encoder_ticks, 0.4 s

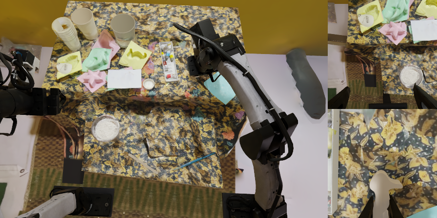R joints 27 135 138 -73 4 12, 480 -83 153, 33 10 -94, 24 -97 -2, 20. L joints 13 78 99 -84 7 11, 280 352 307, 46 -2 -89, -1 -100 1, 92. Camera 74 23 816, 35 1 -94, 4 -100 0
2351,3583,3618,1215,2098,2190,20,2193,2940,3171,1093,2131,2178,92

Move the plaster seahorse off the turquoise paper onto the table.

2356,3594,3615,1207,2103,2199,14,2193,2940,3171,1093,2131,2178,92
